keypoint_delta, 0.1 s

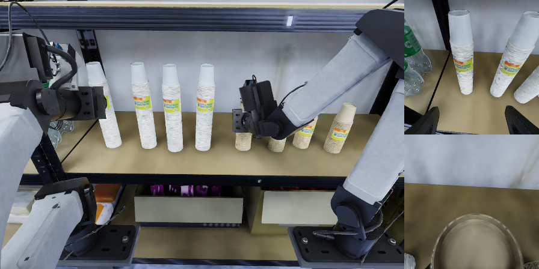R 137 325 613, -3 39 92, 100 -3 4, 51. L -270 209 467, -7 39 92, 100 0 7, 78. Camera 430, 0 53 84, 100 -1 0

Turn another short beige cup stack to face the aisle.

R482490485563487516551492480 L500500500505500500496500500
